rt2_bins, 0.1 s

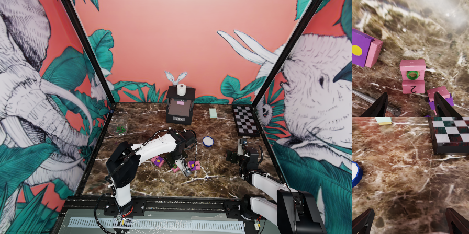R 300 -308 50, 80 -3 -60, -5 -100 -1, 96. L 213 52 74, 0 0 -100, -57 82 0, 67. Camera -115 53 863, 64 1 -77, 2 -100 1

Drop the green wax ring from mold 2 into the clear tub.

0 128 128 128 128 128 128 1 128 128 129 127 127 128 76
